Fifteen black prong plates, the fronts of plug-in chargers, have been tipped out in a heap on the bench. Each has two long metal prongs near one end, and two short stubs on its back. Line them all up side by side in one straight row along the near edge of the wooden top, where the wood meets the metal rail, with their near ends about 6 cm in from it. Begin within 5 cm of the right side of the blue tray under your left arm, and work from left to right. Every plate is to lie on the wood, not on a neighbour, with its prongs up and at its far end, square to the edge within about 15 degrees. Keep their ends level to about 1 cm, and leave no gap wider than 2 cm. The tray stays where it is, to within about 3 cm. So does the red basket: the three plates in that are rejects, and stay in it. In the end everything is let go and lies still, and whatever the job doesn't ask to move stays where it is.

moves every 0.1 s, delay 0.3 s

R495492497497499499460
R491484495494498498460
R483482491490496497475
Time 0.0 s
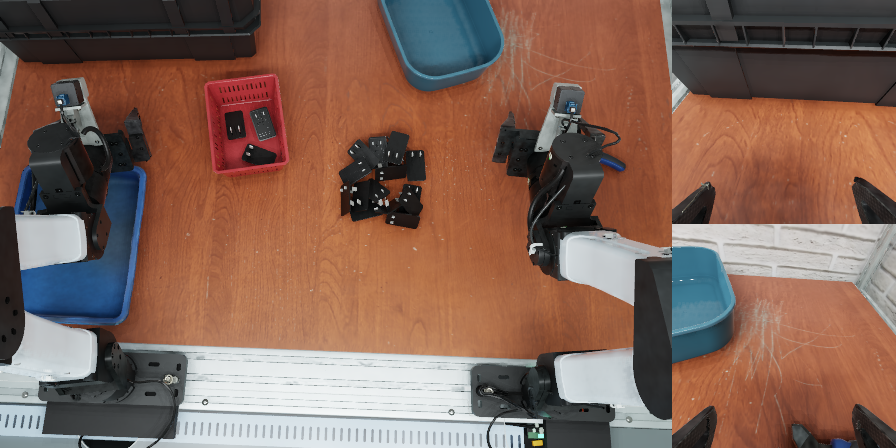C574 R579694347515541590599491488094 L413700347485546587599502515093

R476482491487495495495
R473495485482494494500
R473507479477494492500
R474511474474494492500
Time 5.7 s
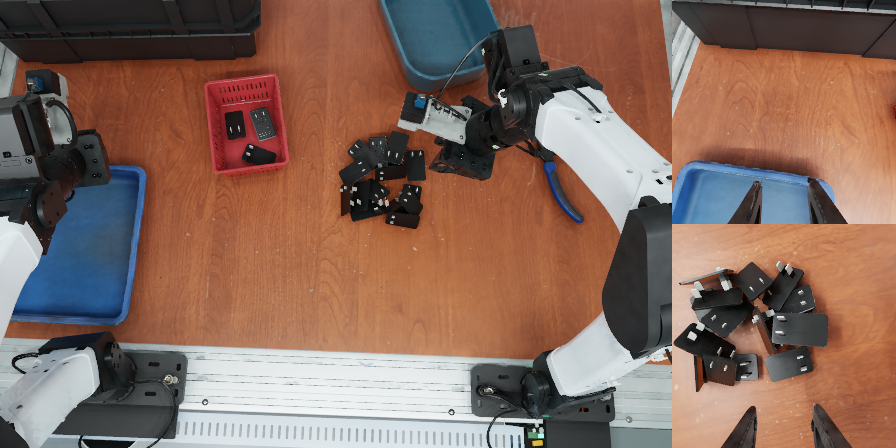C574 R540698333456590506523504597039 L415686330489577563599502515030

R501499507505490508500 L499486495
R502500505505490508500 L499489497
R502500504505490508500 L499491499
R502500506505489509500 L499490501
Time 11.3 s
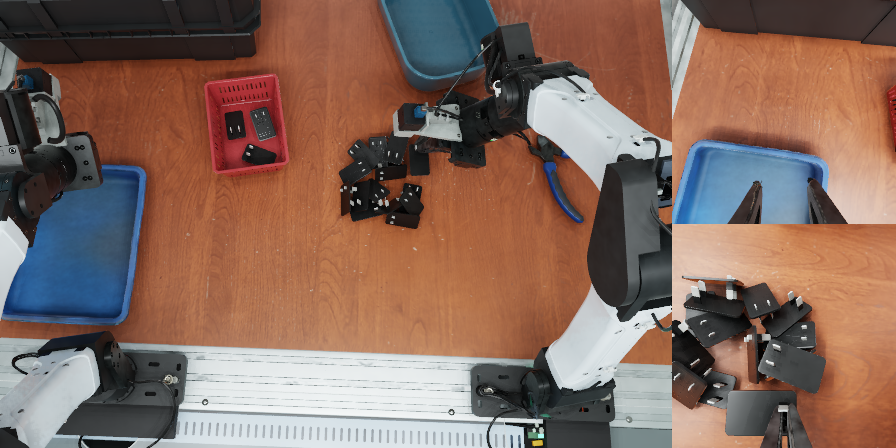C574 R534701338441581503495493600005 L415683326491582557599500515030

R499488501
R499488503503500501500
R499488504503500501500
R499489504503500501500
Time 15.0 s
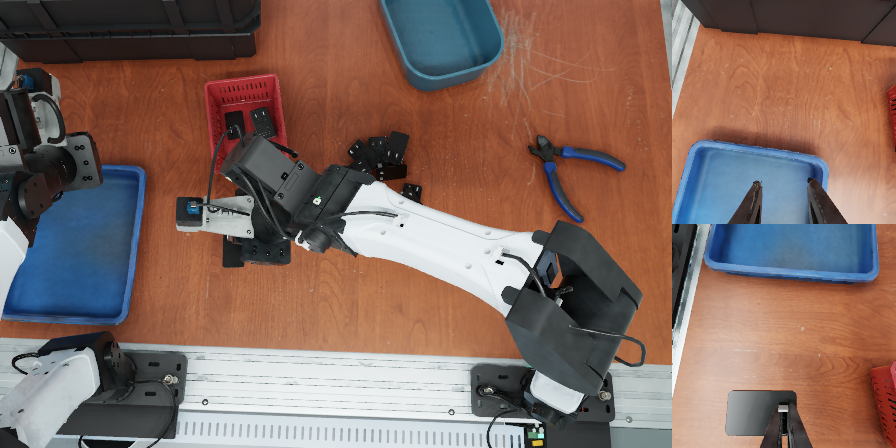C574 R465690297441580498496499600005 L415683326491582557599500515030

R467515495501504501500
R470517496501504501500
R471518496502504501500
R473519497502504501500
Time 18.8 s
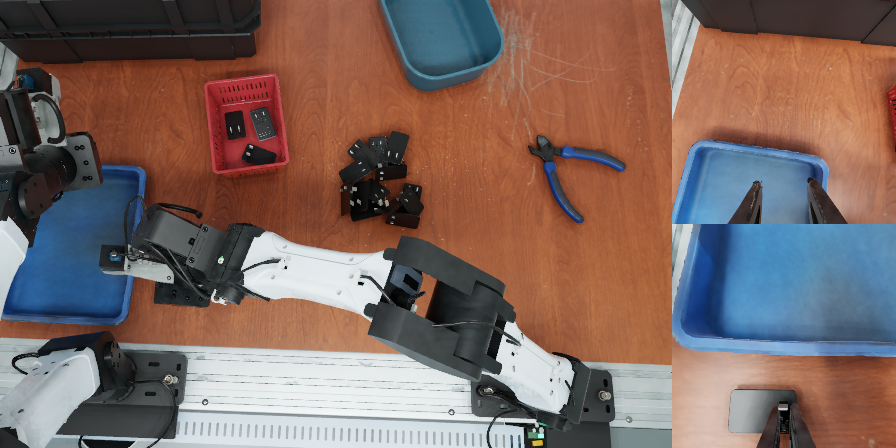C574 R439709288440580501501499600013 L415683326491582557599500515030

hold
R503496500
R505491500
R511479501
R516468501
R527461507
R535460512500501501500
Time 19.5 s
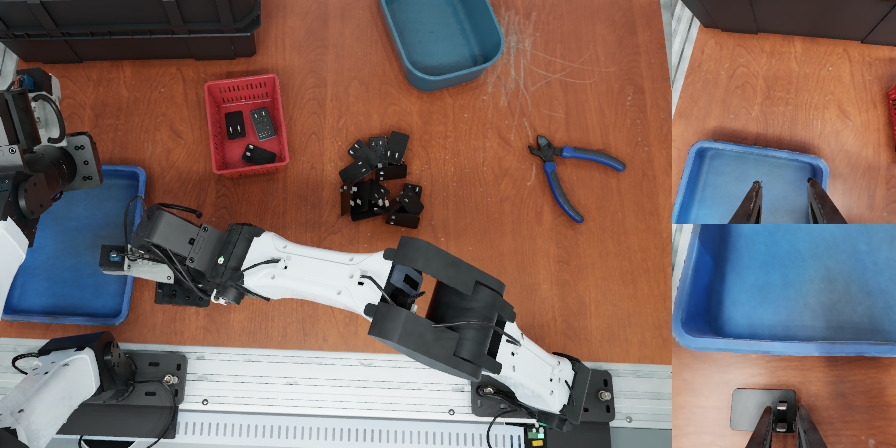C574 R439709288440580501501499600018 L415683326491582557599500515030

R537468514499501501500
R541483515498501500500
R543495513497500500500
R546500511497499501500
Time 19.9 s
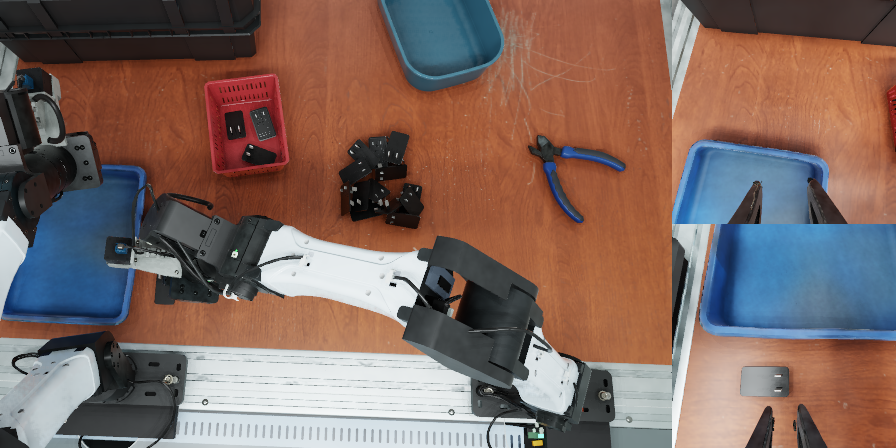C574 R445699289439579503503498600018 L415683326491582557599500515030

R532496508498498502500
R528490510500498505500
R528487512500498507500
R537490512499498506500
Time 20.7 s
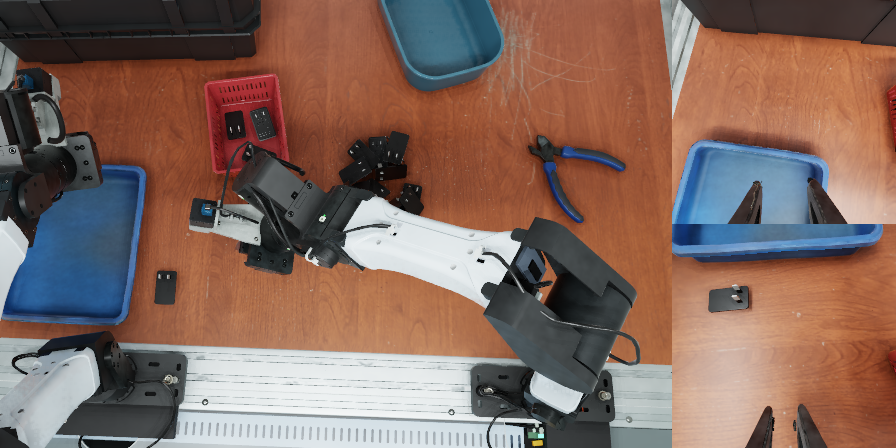C574 R470699300440580504510503599018 L415683326491582557599500515030

R542494513499498505500
R541493514499498505500
R534493510499497505500
R534494507499496505500
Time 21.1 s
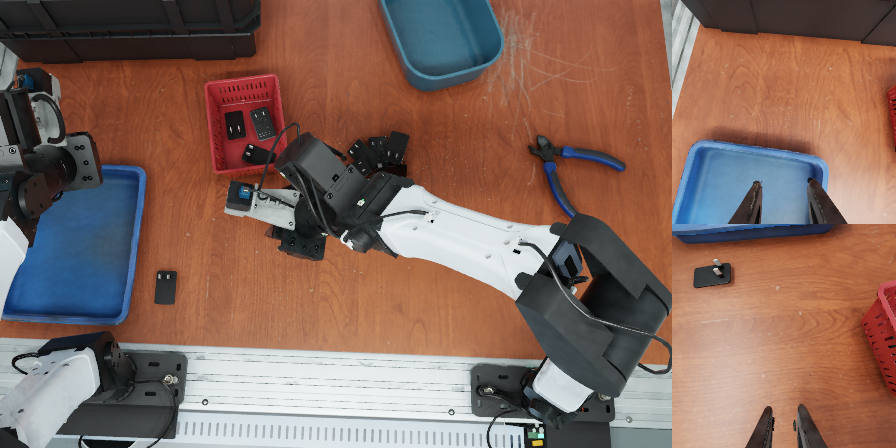C574 R480699305438579504512504599018 L415683326491582557599500515030

R537496506499496505500
R532497502498496504500
R533497503498496504500
R535498503497496503500
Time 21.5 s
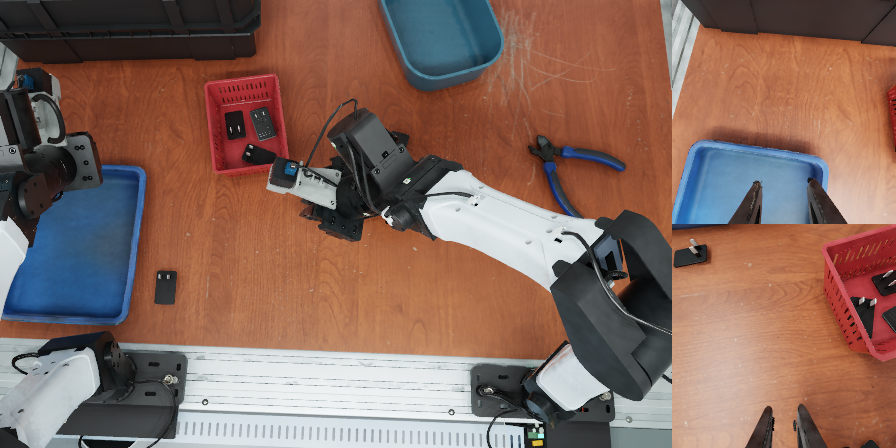C574 R492698312436577506515504599018 L415683326491582557599500515030

R528499497497495503500
R530499498497496502500
R531499497497496503500
R535499498496496503500
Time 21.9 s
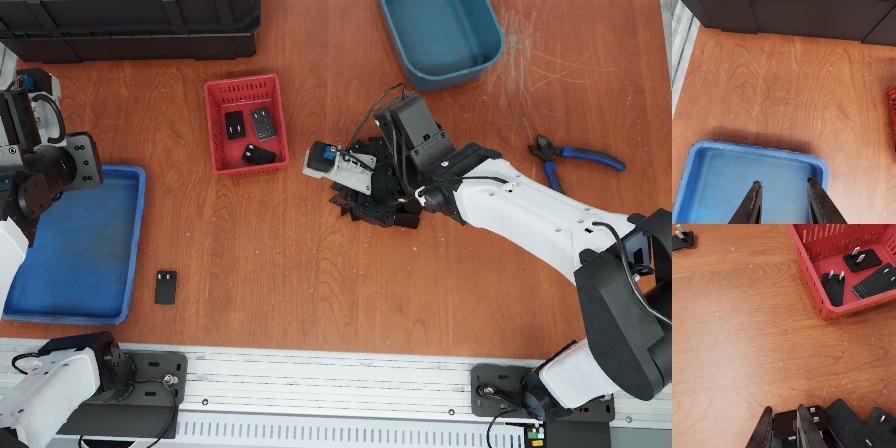C574 R503698317434575508517505599018 L415683326491582557599500515030

R537499500496497503500
R534499498496497503500
R530498496496496504500
R527498496496495504500
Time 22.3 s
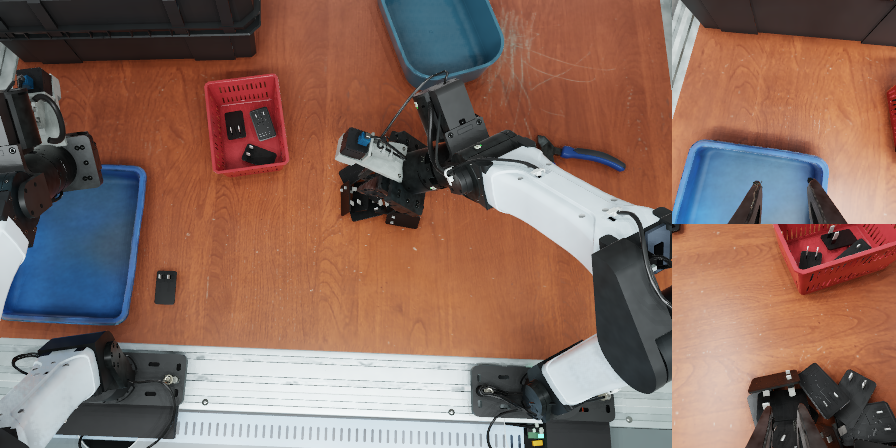C574 R513699322434574508518505598018 L415683326491582557599500515030

R526498497496496504500
R523498498495496504500
R520498498495496504500
R519500498495496504500
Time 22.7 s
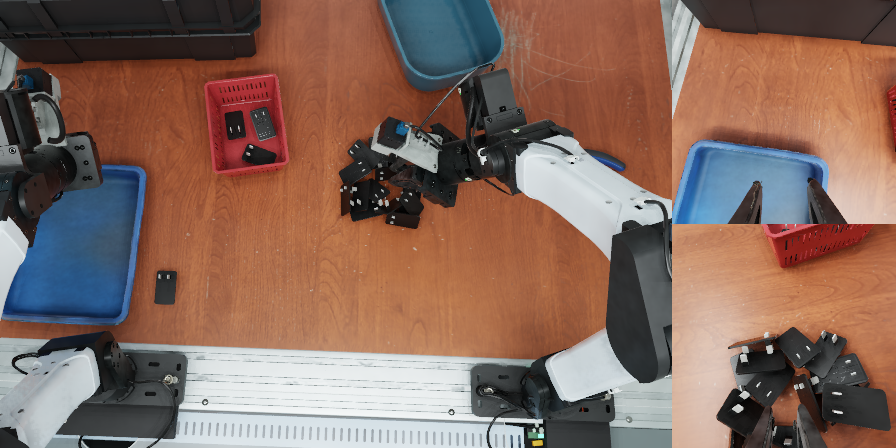C574 R525699325433574509520506598018 L415683326491582557599500515030

R517500496495496504500
R511500493495496504500
R508499493495496504500
R507498493495497505500
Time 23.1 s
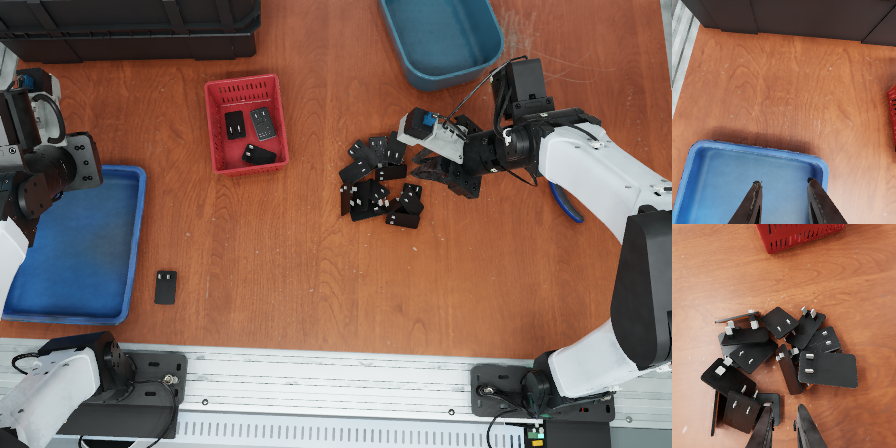C574 R532699328433573509520507598018 L415683326491582557599500515030

R507498494495497505500
R506498493495498504500
R504498493495498504500
R503498493495498504500
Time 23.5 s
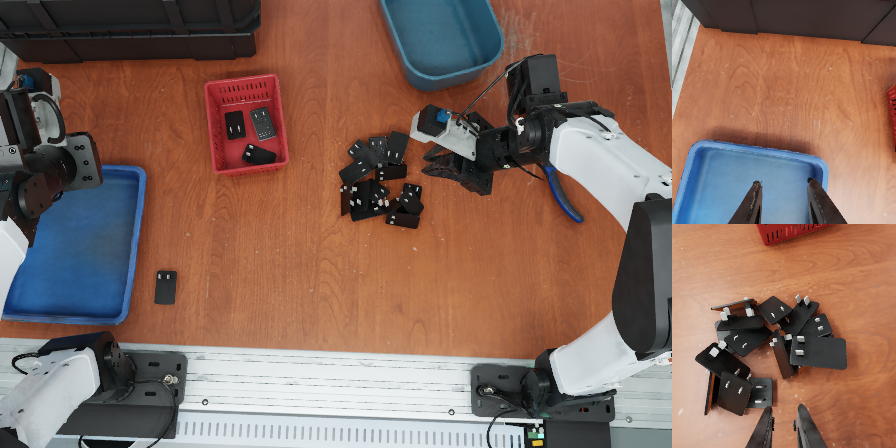C574 R536699330432573508519507598018 L415683326491582557599500515030

R505498494495498504500
R506499494495498504500
R503499492495498505500
R500498491495498505500
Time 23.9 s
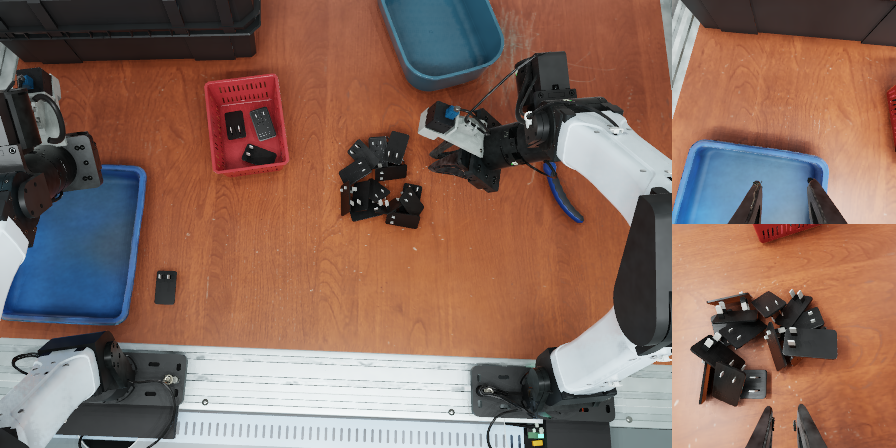C574 R539699331432573508519507598018 L415683326491582557599500515030

R498498490495498504500
R497498490495498504500
R497498491495499504500
R497498491495499504500
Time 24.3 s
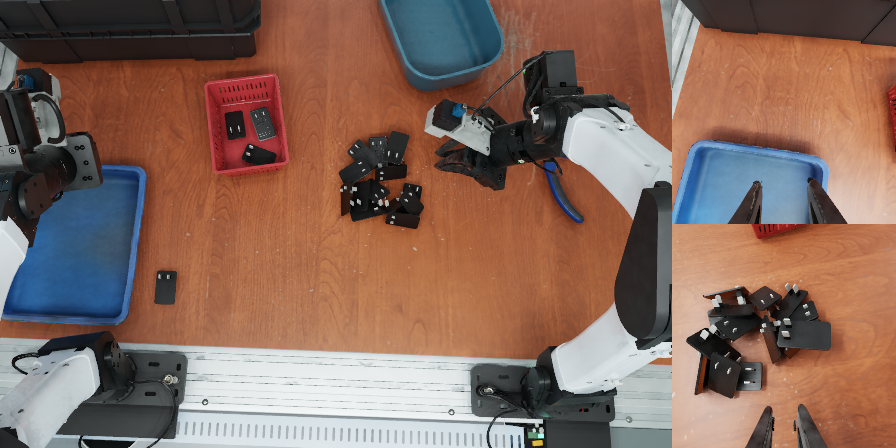C574 R541700332432573508519507598018 L415683326491582557599500515030

R498498493496499504500
R499499495497499503500
R500499497
hold
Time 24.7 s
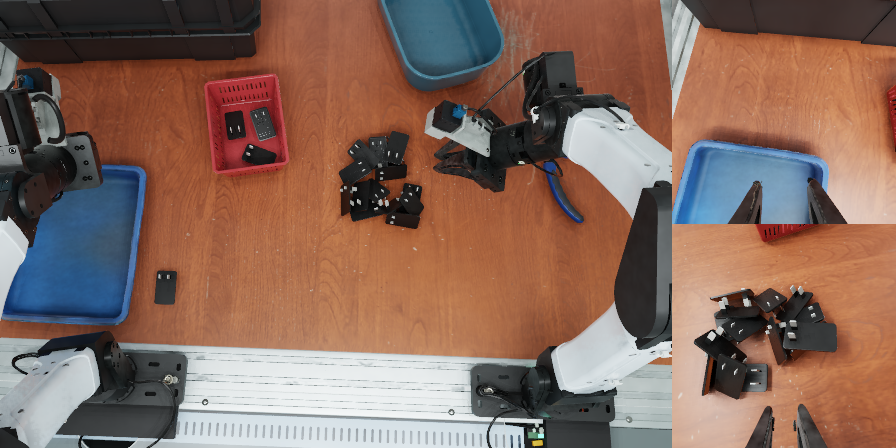C574 R540699330430571506518509598018 L415683326491582557599500515030

hold
hold
hold
hold
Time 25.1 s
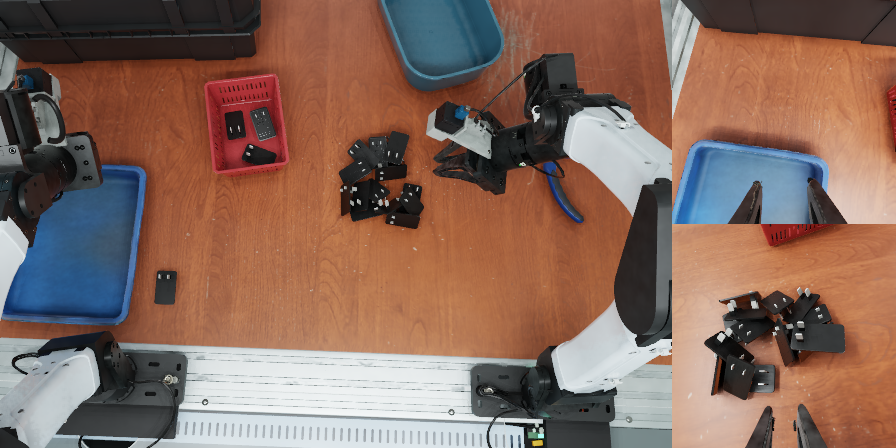C574 R540699329429570504517512598018 L415683326491582557599500515030

R489510502
R479521502
R477524502
R476528499
R478528500
R486522501
R493516501500502498500
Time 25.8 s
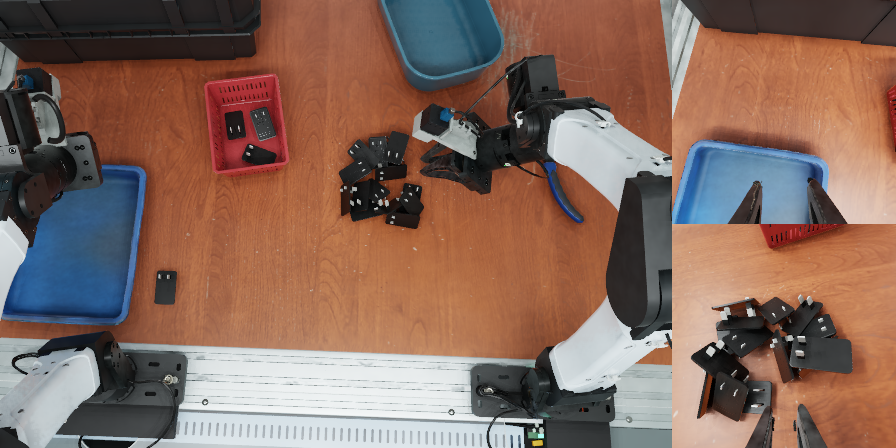C574 R535703330428569503516512598018 L415683326491582557599500515030

R499510500500503497500
R500510497499502497500
R501510496499502497500
R501510495499501497500
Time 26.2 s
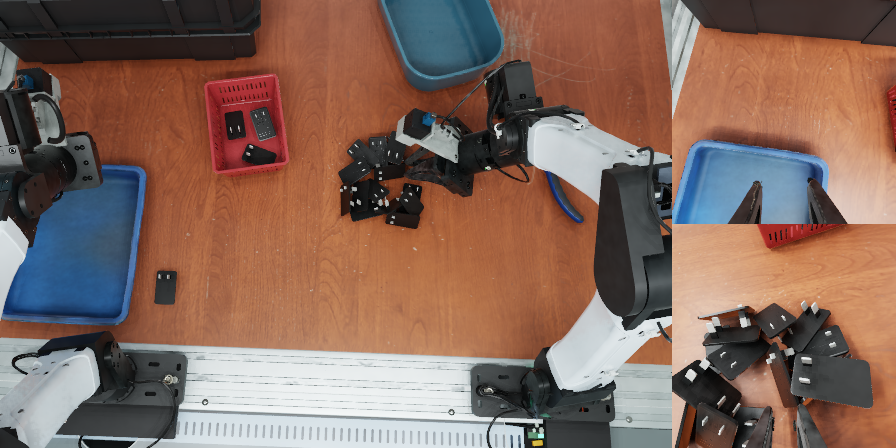C574 R530707331427568504516512598018 L415683326491582557599500515030

R498512496499501497500
R496514495498501497500
R494512498
R494508502
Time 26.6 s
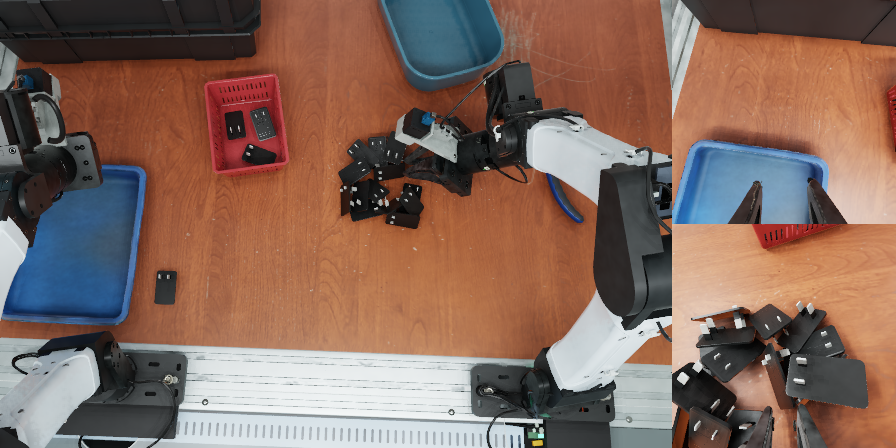C574 R530708331427569505517511598018 L415683326491582557599500515030

R496504504
R498503502
R500502502
R501502501
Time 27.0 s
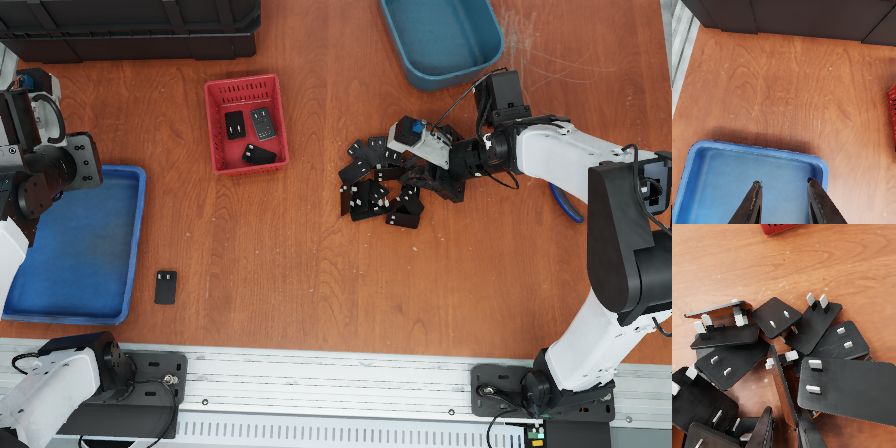C574 R528711329429570504518513598018 L415683326491582557599500515030

R500502501
R501502501
R501502501500500500482
R501501501500500500482
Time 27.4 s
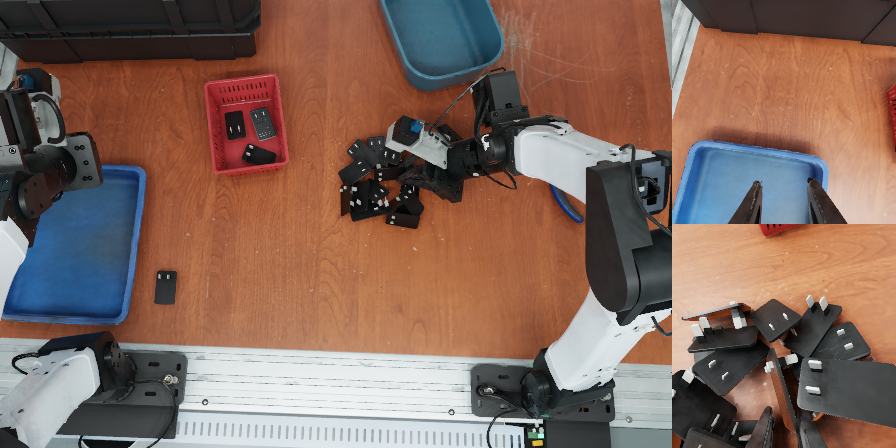C574 R527711330429570504518513598018 L415683326491582557599500515030

R500500501500500500495
R501501501
hold
hold
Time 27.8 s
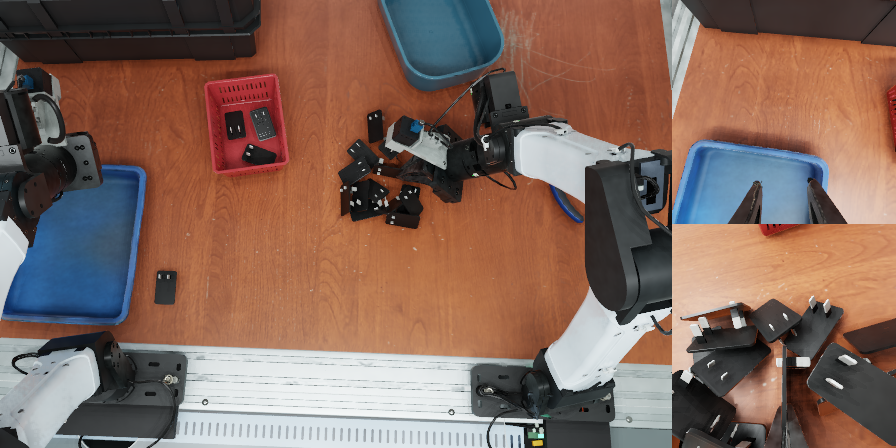C574 R527712330429570504518513598001 L415683326491582557599500515030

R501495501
R501490501
R501478501
R501466501
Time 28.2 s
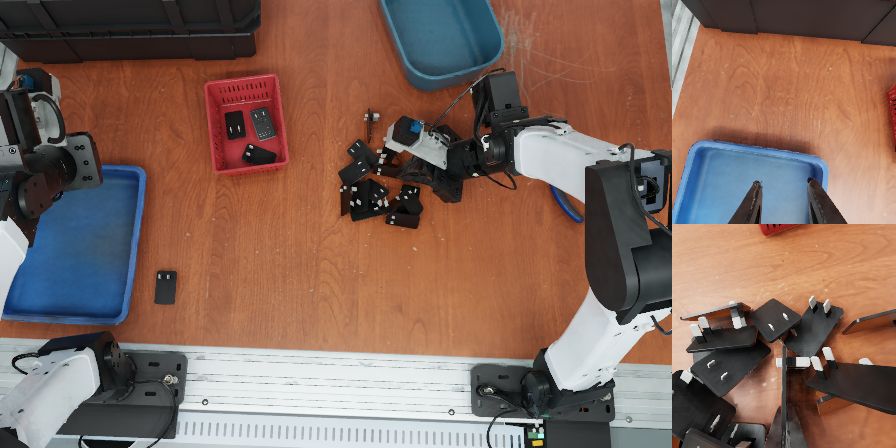C574 R527712330429570504518513598002 L415683326491582557599500515030

R500455502
R499446504503500501500
R498455503503499501500
R499469501
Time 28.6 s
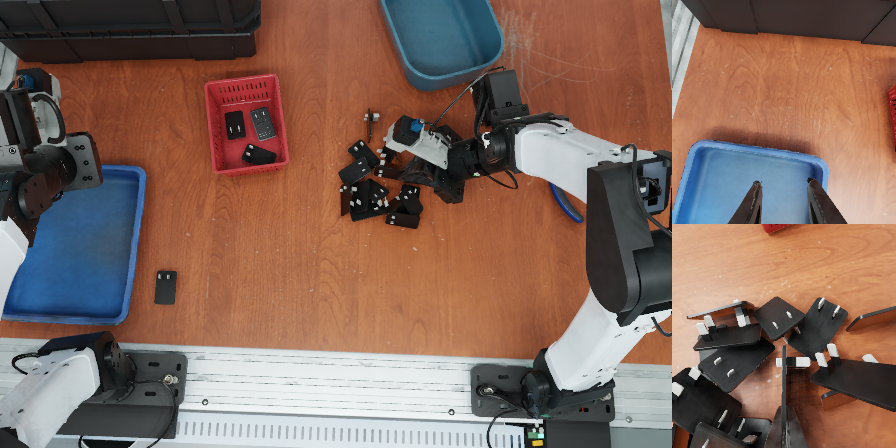C574 R528710329430571502518515597002 L415683326491582557599500515030

R499482498
R499485498
R498484500502499502500
R498484501503499502500
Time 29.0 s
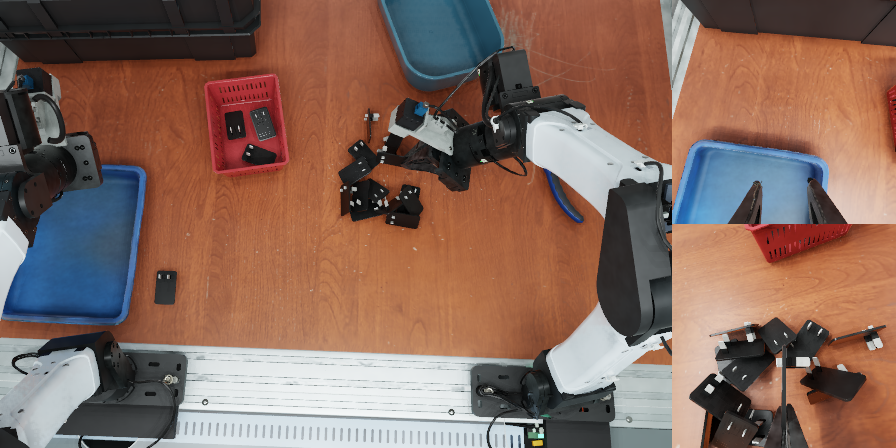C574 R528701330430571503518514597002 L415683326491582557599500515030

R497484503504499502500
R497486503504499502500
R497491503503499502500
R498497500
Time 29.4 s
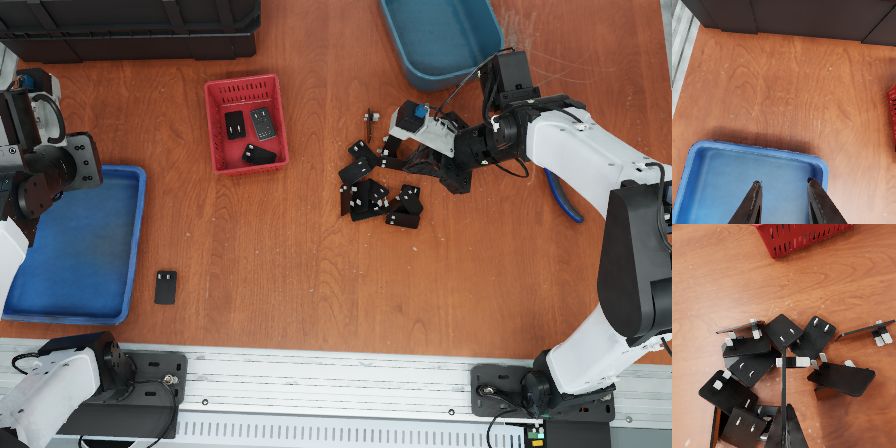C574 R528700329430572502519515597002 L415683326491582557599500515030

R499500498
R499501498
R499501498
R499501498
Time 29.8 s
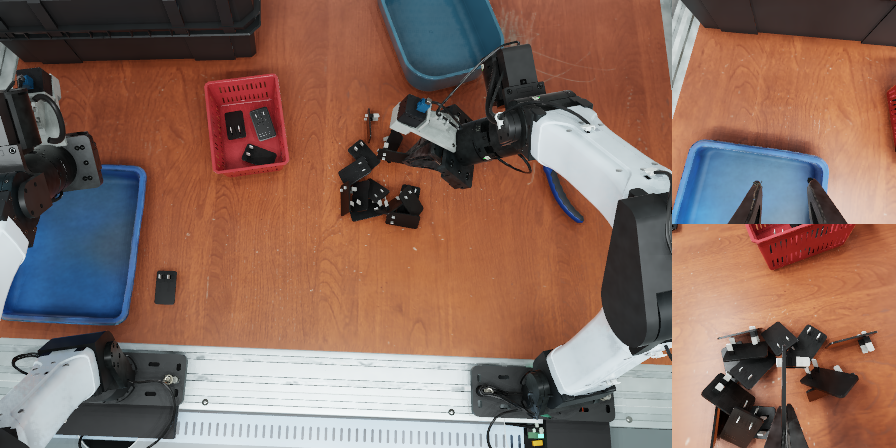C574 R528697330430571504518512598002 L415683326491582557599500515030

R499501499
hold
hold
hold
hold
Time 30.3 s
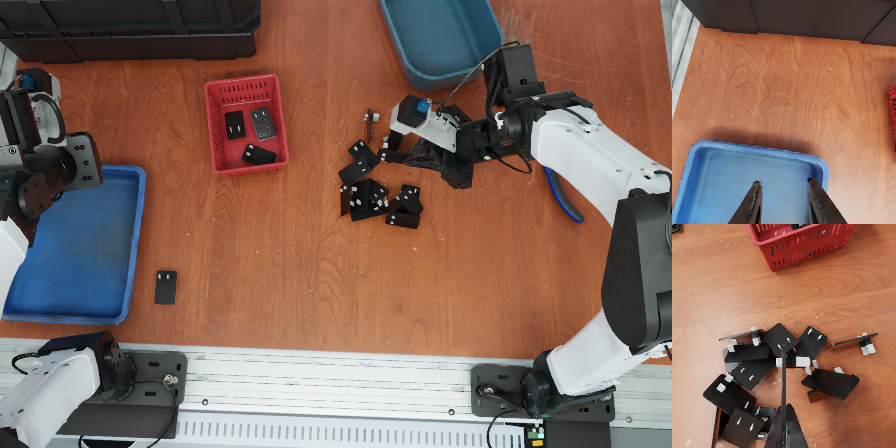C574 R528697330429571504517512598002 L415683326491582557599500515030

hold
R492500494507499501500 L509498495497496494508
R484498489515498502500 L519497490494492487508
R478495485522497502500 L525495486491488482500
R476490492527498502500 L529492486490485479500
R476488502530500501500 L529492484488483478500
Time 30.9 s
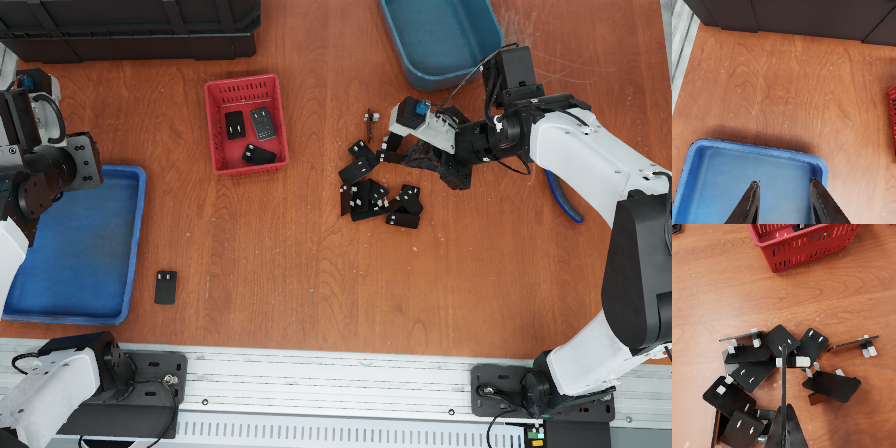C574 R526698328429570504516510598002 L416683325492583555599499516035

R477489505531502501500 L530494482486483478500
R478490505531503500500 L530496479485482478500
R479489505532504500500 L530495479484482479500
R479486507532505500500 L530495479483481479500
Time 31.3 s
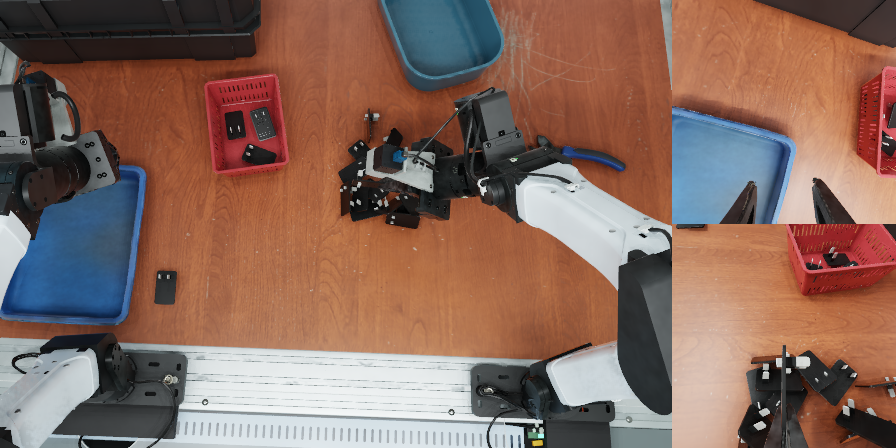C574 R518697319426566513507489599002 L424681322501588547594484529037

R479484508533506500500 L530494479483481480500
R479483508533507499500 L530494478482481481500
R479482508533508499500 L530493477481480482500
R480481508534509499500 L530493478480480483500
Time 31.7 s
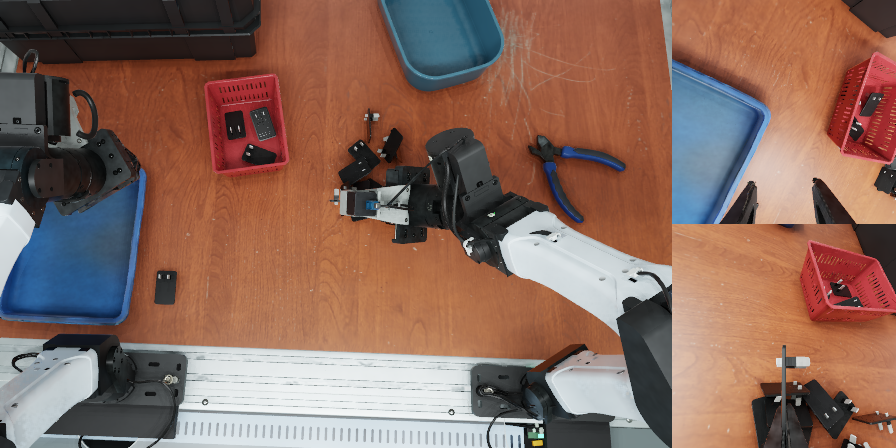C574 R509697314426562525501464593002 L432680318511593536584472546037

R481480509534509499500 L530493478479480483500
R482479509534510498500 L530493477479480484500
R482480509533510497500 L530492476478480485500
R483484507532511496500 L529491476477480486500
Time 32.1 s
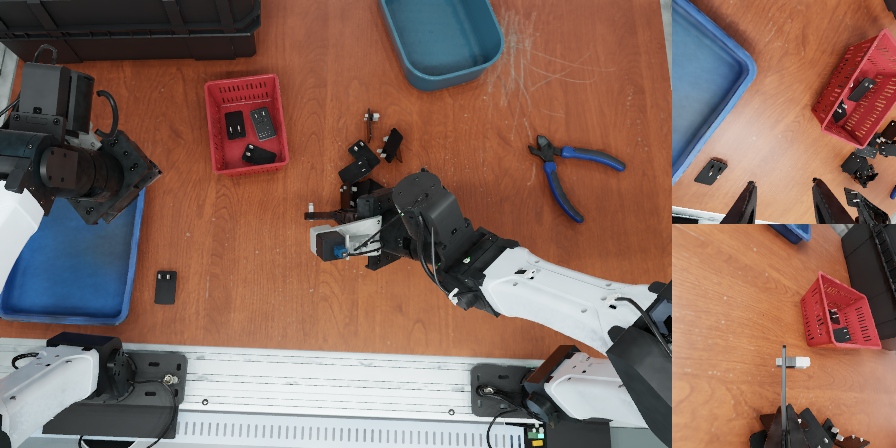C574 R501696309427556538497441580002 L441679313521595524570468564037

R485486506531512495500 L528491477477480487500
R487486505530513495500 L527492478477481488500
R487483506530513496500 L527493477477482489500
R487480507529514497500 L525493478477483491500
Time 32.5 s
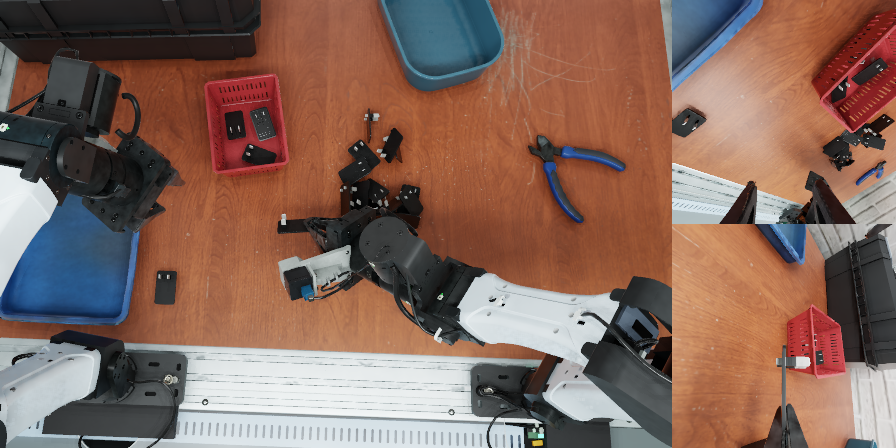C574 R492693304428547552492421561002 L449677309531595511554473580037

R486477508528514497500 L524493480478484492500
R485473509526514499500 L522495482479485493500
R487472509524513500500 L520498483481487493500
R493476511518513502500 L514498486484490495500
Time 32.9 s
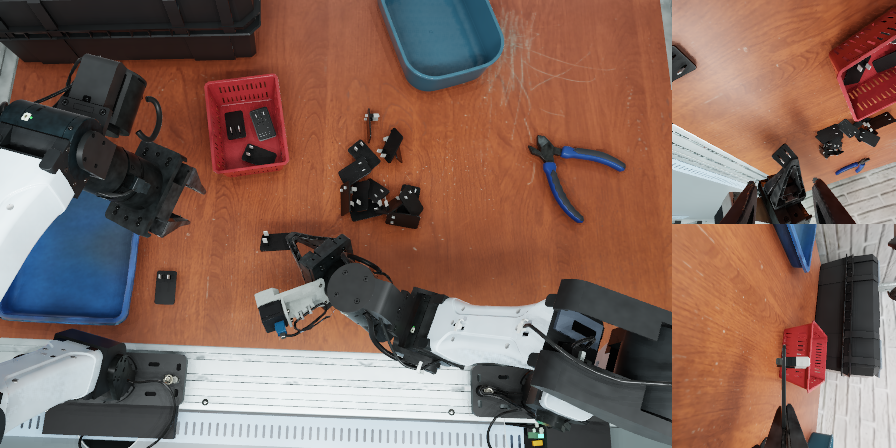C574 R486694300434541563482410540002 L457676305539592500539484591037

R496480510516512501500 L510501488489493497500
R496482509514512501500 L508504489492496498500
R495483507513511502500 L507505490493497499500
R496484507511510503500 L505506489494498499500
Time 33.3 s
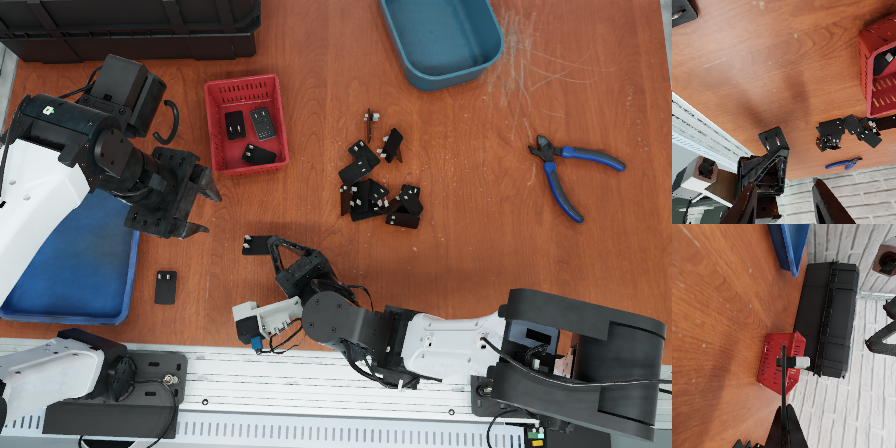C574 R481691298438532572478405523002 L462677303544589492529494596037

R498485508510509503500 L503504490494498499500
R497485507510509502500 L502503490494499500500
R496485505510509502500 L501501490494499500500
R496486504509509502500 L501501490494499500500
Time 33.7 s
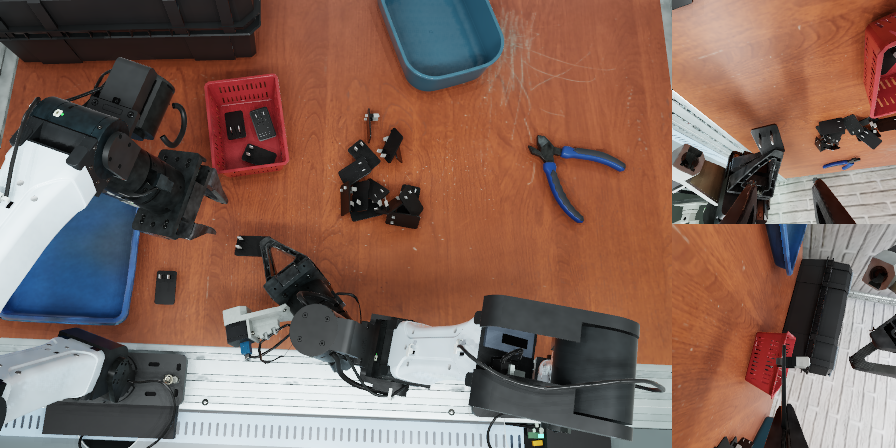C574 R478690297441527576475404514002 L464678302545589492527495596037

R499487506507509504500 L500501490494499500500
R502489508505509504500 L500501490494499500500
R503489509504508505500 L500501490495500500500
R503490508503508505500 L500502492495500500500
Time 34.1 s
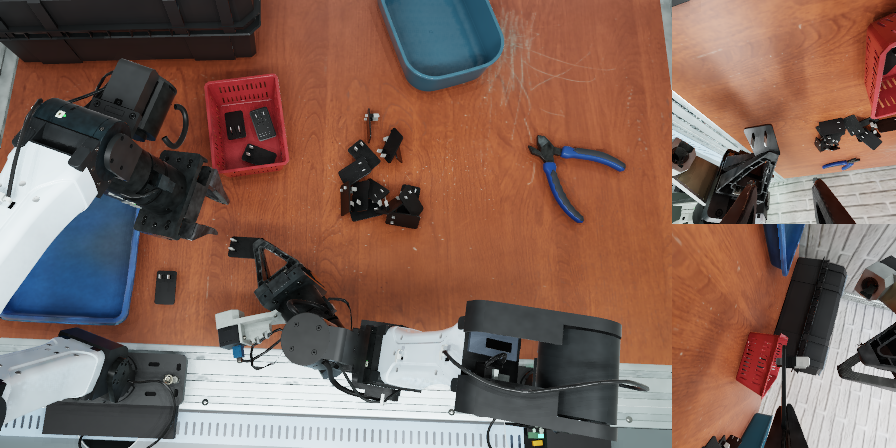C574 R476689296443523579472404507002 L465678302545589492526495596037

R502490508503507506500 L499502494497500500500
R502491508502507506500 L499502496
R502492506502506505500 L499501498
R502494505501504503500
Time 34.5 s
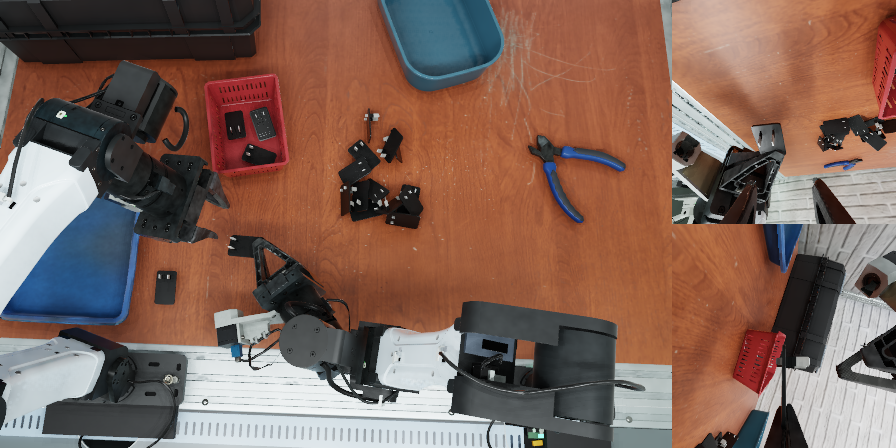C574 R476688297444522580471404506001 L465678301546588489526499597037

R502496503501503502500
hold
hold
hold
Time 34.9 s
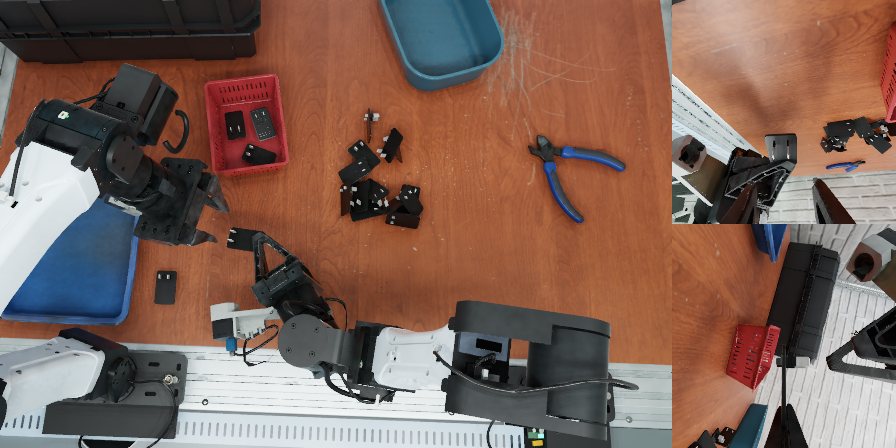C574 R477686298447518583476403505001 L465678300545588487526500597037

hold
hold
hold
hold
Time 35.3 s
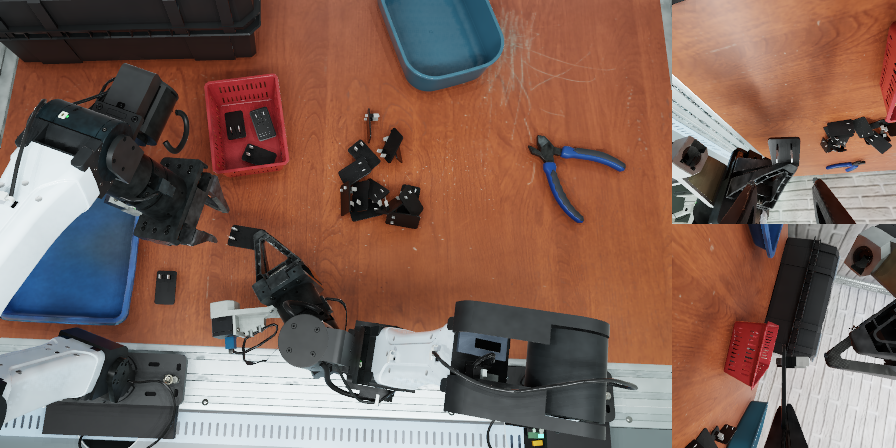C574 R477686299448517584476403505001 L465678300545588487526500597037

hold
L504505500
L506510499
L507511499
L507509502
L507507504
L506507504
L505506503
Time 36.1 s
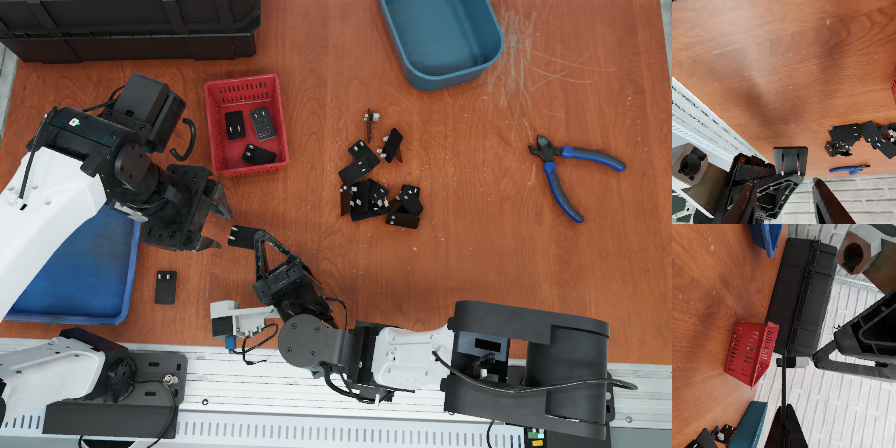C574 R477686299448517584476403505001 L466681298545588486527502596037

L505506503
L505507503
L504506502
L503505503
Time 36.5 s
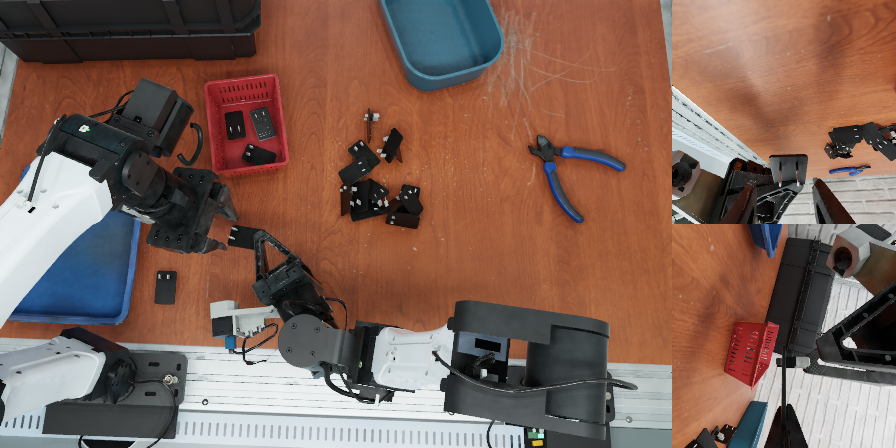C574 R477686299448517584476403505001 L467683298545588487526501596037

L503504503
L502503503
L501503502
L501502502
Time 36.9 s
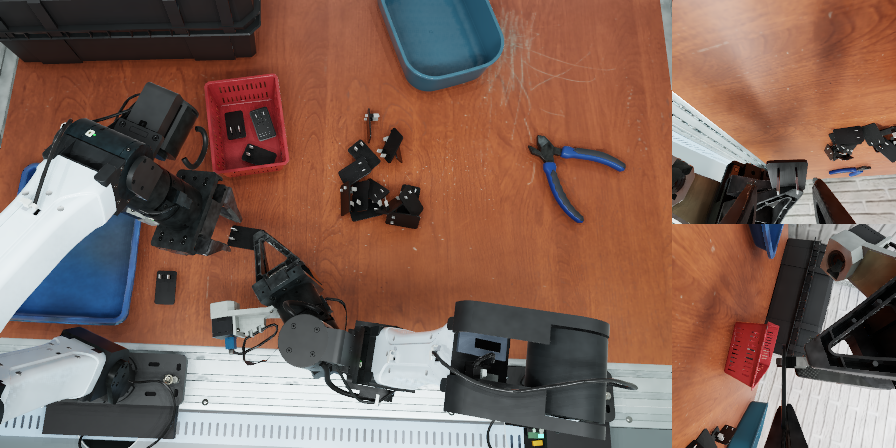C574 R477686299448517584476403505001 L468685298546588488526500597037

L501502502
L501502501500500501494
L500502501500500501494
L500502501500500501489
L499502501500500501489
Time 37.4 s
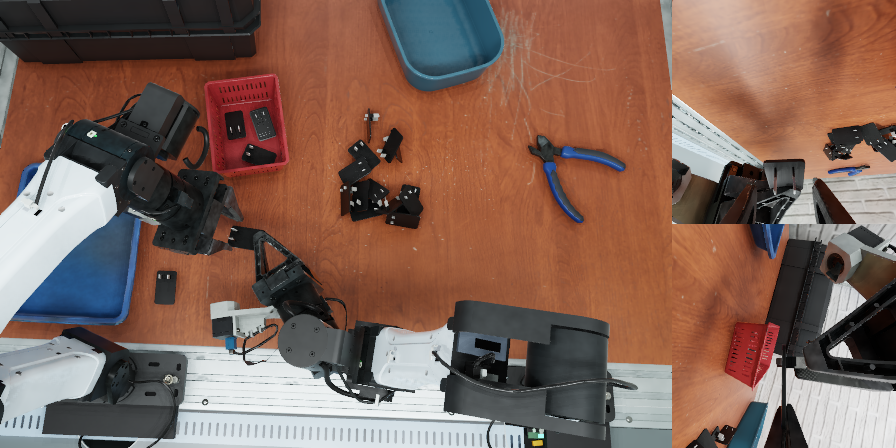C574 R477686298448517584476403505001 L468685299546588488526499597036

L499502501500500501489
L499501501500500501489
L499501500500500501489
L499500501500500500492
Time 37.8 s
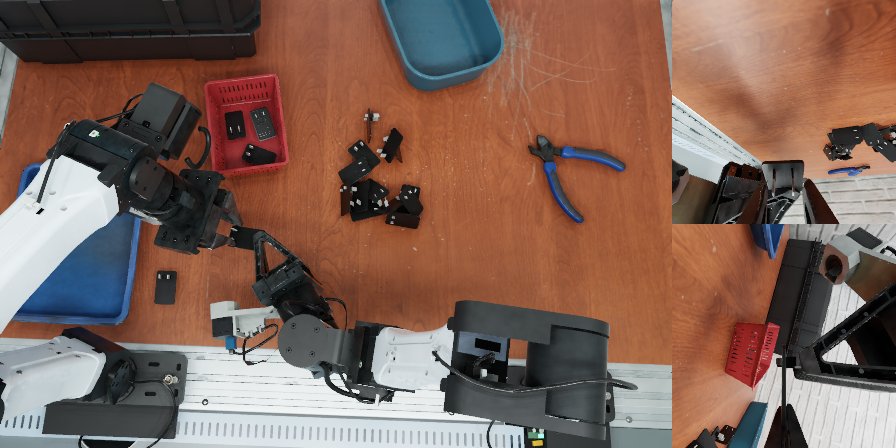C574 R477686298448517584476403505001 L469685299546588488526500597021

L500500501500500500492
L500500501500500500495
L500500501500500500495
L500500501501500500504
